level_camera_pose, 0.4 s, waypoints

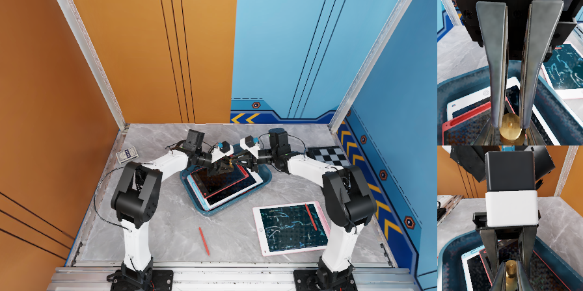R 63 696 510, -97 24 4, 4 -1 100, 13. L 51 738 511, 90 43 3, 4 -1 -100, 35. Camera 875, 0 77 64, 100 0 0
R516674378403524504504499600013 L513685378590543503504499400035

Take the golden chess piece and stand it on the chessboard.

R516674378403523505505499600009 L512685378590544504505499400052
